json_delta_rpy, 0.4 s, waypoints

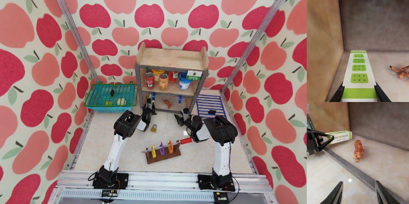R 442 -126 47, 81 55 -19, 56 -83 0, 52. L 545 93 47, 99 -12 -11, -12 -99 1, 39. Camera -94 55 867, 62 1 -78, 2 -100 0

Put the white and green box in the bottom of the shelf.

{"right": {"position": {"x": 0.0, "y": -0.3, "z": -0.1}}, "left": {"position": {"x": 0.6, "y": 1.3, "z": -1.6}, "rotation": {"roll": 0.3, "pitch": 0.2, "yaw": 0.0}, "grip": 0.30}}
